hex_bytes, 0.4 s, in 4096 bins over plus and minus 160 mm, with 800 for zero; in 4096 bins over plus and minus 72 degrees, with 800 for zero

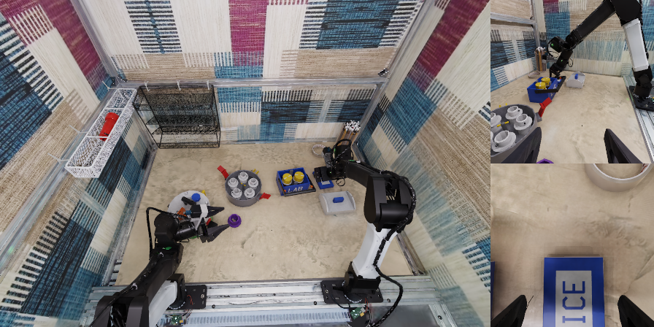R 371 839 608, -8 86 51, 99 -1 16, 88. L -86 687 317, 94 0 33, 33 0 -94, 63. Camera 882, -1 78 63, 100 1 0

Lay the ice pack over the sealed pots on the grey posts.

7B581A81F80C8018030B28008008008008008004EF
